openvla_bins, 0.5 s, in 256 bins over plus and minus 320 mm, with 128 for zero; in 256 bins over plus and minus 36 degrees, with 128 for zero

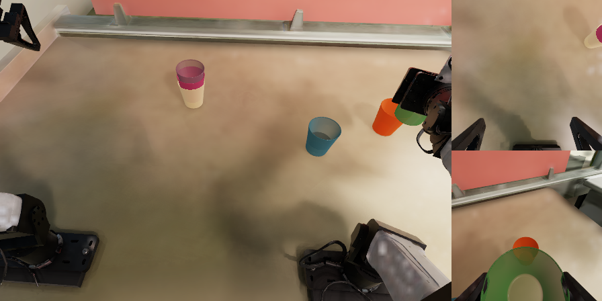R 397 -120 510, 42 -40 82, 89 36 -28, 78. L -390 -191 471, 2 20 98, 100 4 -3, 95. Camera 562, 0 -61 -79

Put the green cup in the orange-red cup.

134 121 138 127 128 128 183 128 128 128 128 128 128 255
